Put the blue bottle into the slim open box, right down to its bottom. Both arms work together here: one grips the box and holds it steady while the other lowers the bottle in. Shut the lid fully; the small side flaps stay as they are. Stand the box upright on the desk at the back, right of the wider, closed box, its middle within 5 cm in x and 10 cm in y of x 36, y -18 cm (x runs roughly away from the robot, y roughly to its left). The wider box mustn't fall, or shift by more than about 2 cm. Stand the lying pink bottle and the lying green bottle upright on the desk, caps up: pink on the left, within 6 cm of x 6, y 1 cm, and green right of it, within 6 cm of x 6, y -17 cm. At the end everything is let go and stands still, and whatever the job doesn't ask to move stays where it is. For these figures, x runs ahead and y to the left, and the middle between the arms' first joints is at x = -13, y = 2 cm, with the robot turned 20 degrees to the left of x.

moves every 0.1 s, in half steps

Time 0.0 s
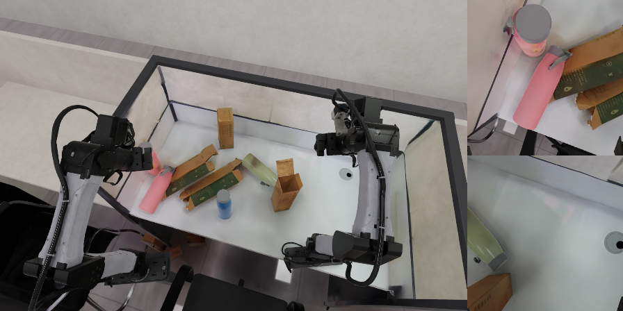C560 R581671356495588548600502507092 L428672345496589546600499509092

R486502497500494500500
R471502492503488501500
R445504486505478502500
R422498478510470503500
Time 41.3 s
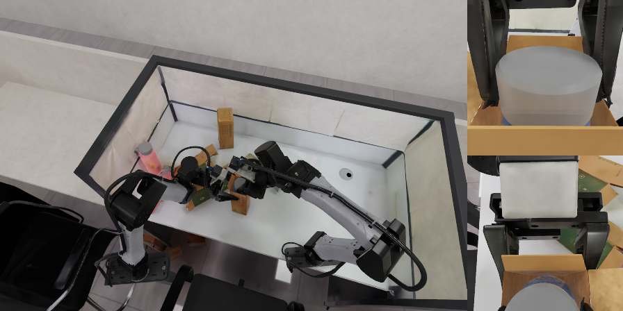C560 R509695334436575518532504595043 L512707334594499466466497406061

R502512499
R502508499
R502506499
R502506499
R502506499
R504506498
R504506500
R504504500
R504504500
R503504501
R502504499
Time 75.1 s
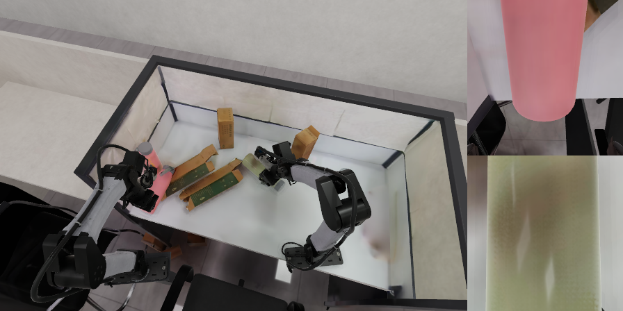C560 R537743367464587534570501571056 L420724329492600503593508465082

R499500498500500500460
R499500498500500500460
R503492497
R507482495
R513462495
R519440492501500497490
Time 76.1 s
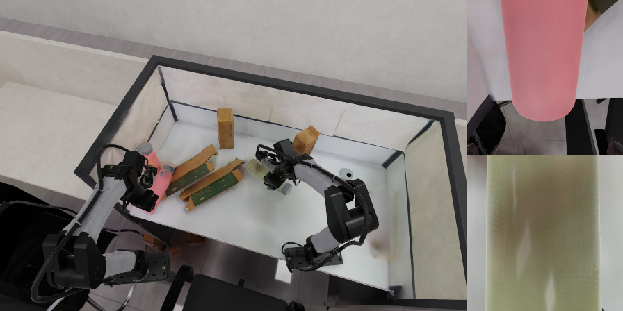C560 R541736357474594523566500575056 L420724329492600503593508465082

R504422490515470464490
R506426489517468461490
R506430489517468461490
R506432489517468461490
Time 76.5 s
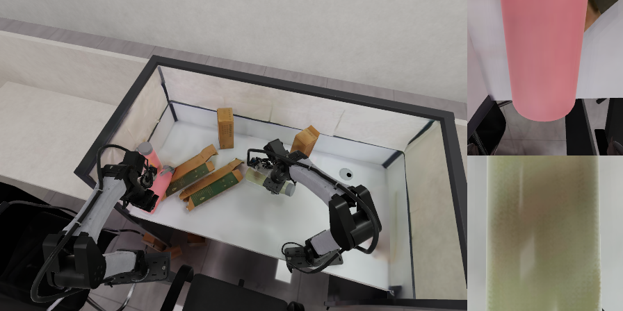C560 R542730350491598518550489586056 L420724329492600503593508465082

R507436491517470461490
R507440491515470462490
R507442491515470462490
R505446491515470462490
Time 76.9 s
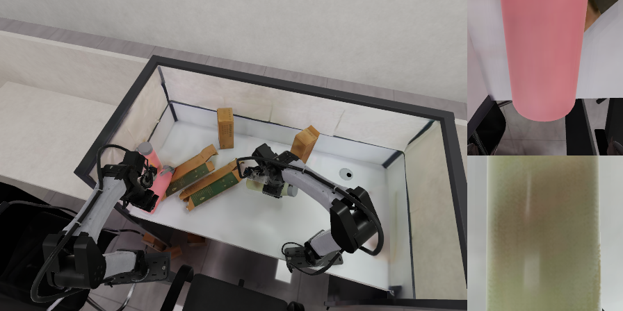C560 R543725344509598518531480593056 L420724329492600503593508465082

R507450491515470462490
R507454491512470461490
R510458492512470461490
R508462493510468461490
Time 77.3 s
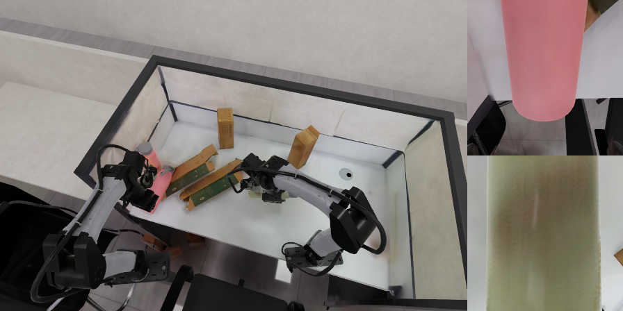C560 R544722338527594521510476597056 L420724329492600503593508465082

R511464491509468459490
R511464491510468461490
R510466492510468461490
R511468491510466461490
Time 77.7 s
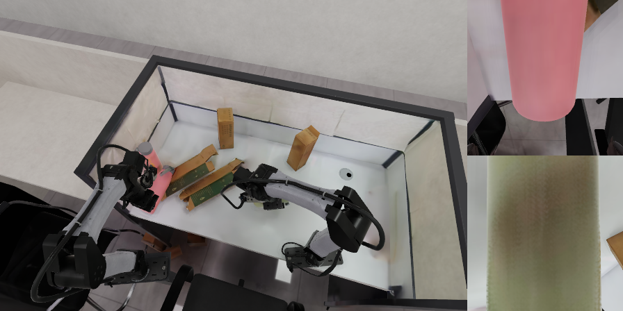C560 R546720333542587527487476596056 L420724329492600503593508465082

R515472490508466460490
R519474488508466460490
R524480484507466458490
R526484483506466457490
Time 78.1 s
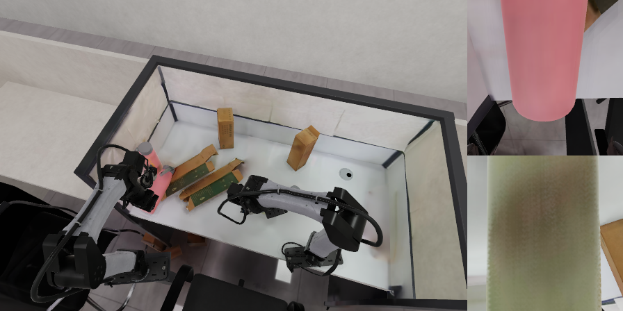C560 R548718328553577536466480592056 L420724329492600503593508465082

R526486483504466457490
R524486486504466457490
R524486486505466459490
R523486487505464459490
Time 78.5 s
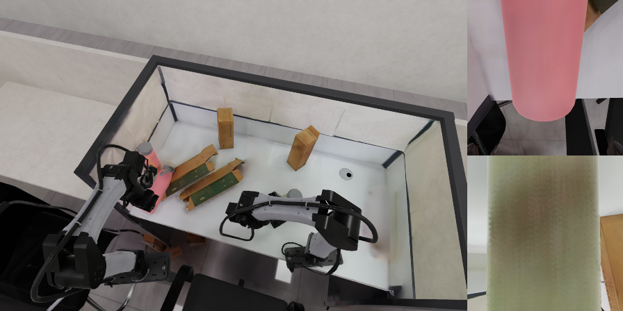C560 R551718324561565546446491584056 L420724329492600503593508465082

R520486485506466463490
R517488484507470465490
R511492485507478475490
R506496487507488484490
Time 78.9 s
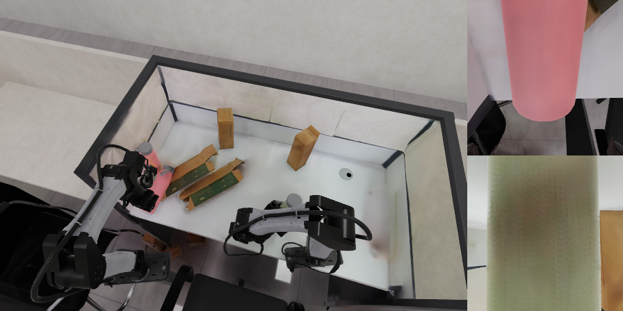C560 R553718320563554556434500575056 L420724329492600503593508465082

R500498489505492491490
R502498488503496492490
R504498490501498493490
R504498488
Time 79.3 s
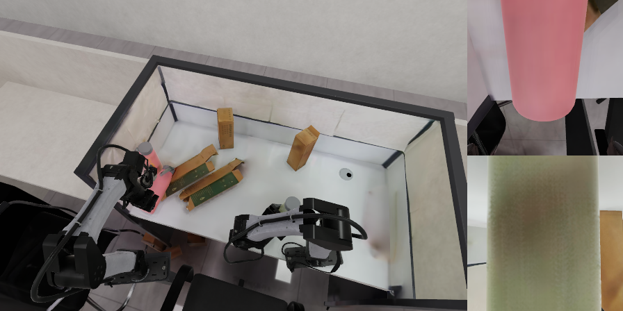C560 R552719318562552558431500573056 L420724329492600503593508465082

R504500488
R504500488
R507498491
R507494495
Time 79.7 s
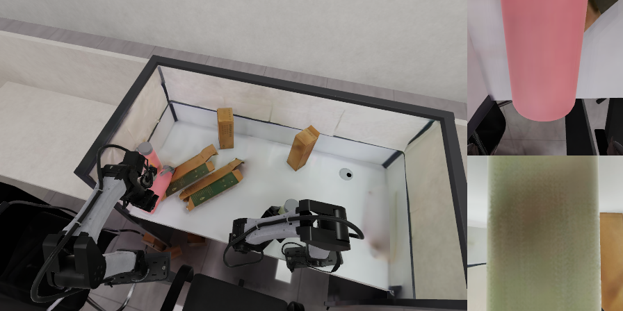C560 R552720316562552558432500573056 L420724329492600503593508465082

R507494497
R506494500
R506492500
R506492500
R506492500
R506492500
R506492500
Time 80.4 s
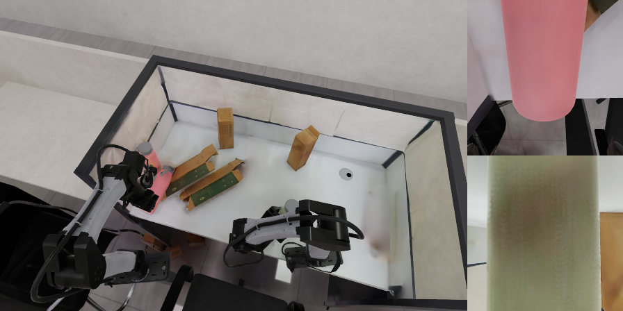C560 R552720316563552558432501573056 L420724329492600503593508465082

R504494498
R502496499
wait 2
R502502499
R502506499
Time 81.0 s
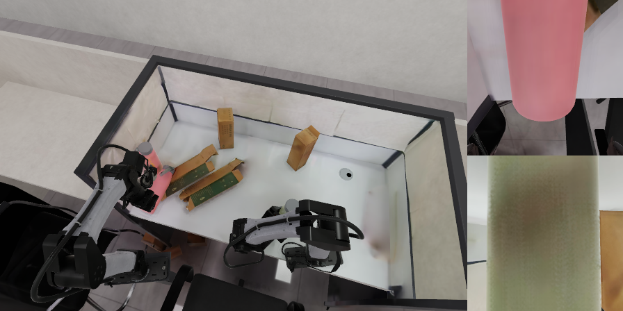C560 R553719316564551558432502573056 L420724329492600503593508465082

R502510499
R500516500
R498516501
R498516501
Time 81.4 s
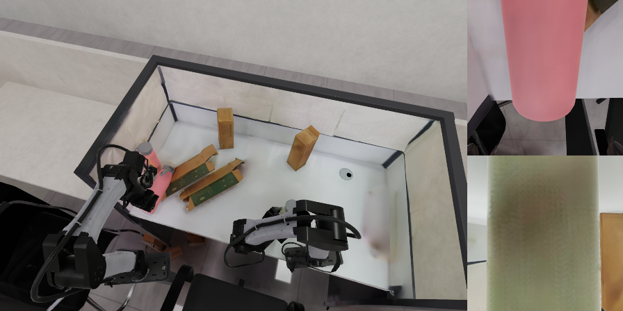C560 R553721316564550558432503573056 L420724329492600503593508465082

R498518501503498501490
R498516501
R501520502
R500524500
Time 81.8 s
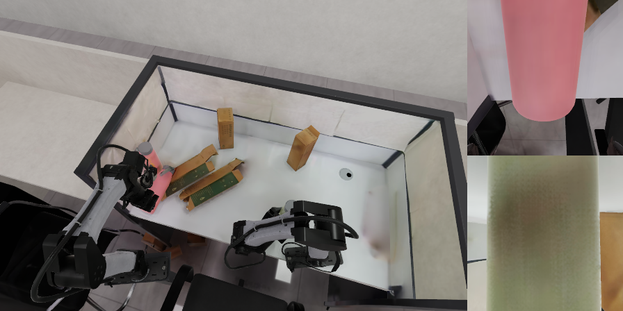C560 R553721317563548561430502571056 L420724329492600503593508465082

R500500500500500500490
R500500500500500500490
R497504499
R499504498
R499506498499502503537
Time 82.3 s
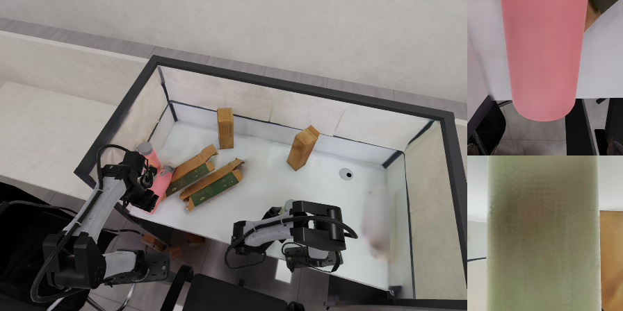C560 R553721317563547561430502571059 L420724329492600503593508465082

R499504498499502503537
R499504498499502503529
R499506498
R499504498
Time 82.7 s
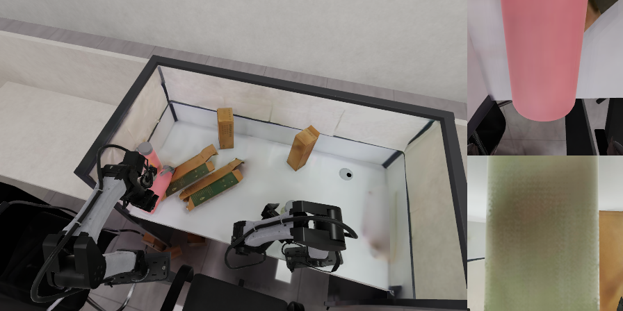C560 R553721317563547561430502571091 L420724329492600503593508465082

R499504498
R497504499
R490508491496502506500 L500508504
R485512484494502507500 L501516508
R465522467488502513500 L504538516
R449532454482502520500 L506556526
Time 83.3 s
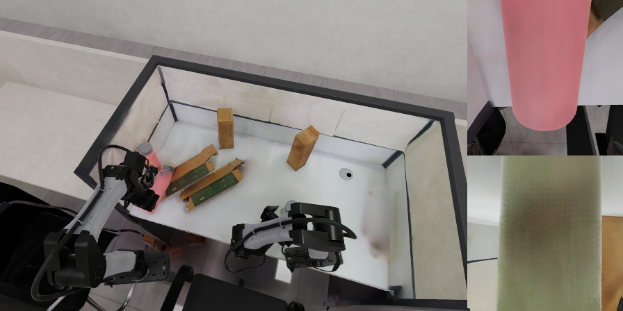C560 R552723314562550560429503570091 L420727330492600504593508466082

R435534446479504528500 L508568525
R434530445476508531500 L508570525494500500500
R439512456478514535500 L507562523
R444494469481520538500 L508556519
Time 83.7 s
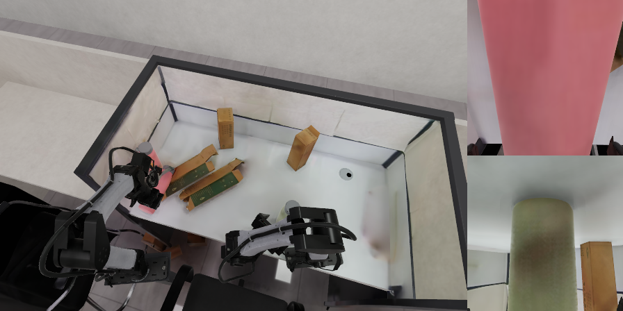C560 R543726307556563553431500572091 L420737335492600503594508466082

R448474484483524544500 L507540512
R452458494485528549500 L507530508
R455446501486530551500 L506518504
R458444502485532549500 L507514501
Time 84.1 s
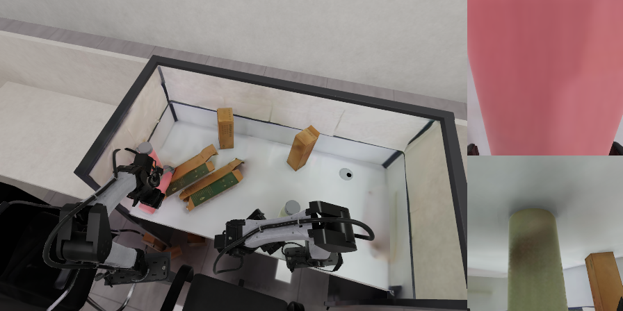C560 R537720307546578542441491581091 L420740336492600502594508467082

R457444505487532548500 L507510501
R457442505487530548500 L505510502
R457440507488530550500 L507510501
R459438506486530551500 L507510501
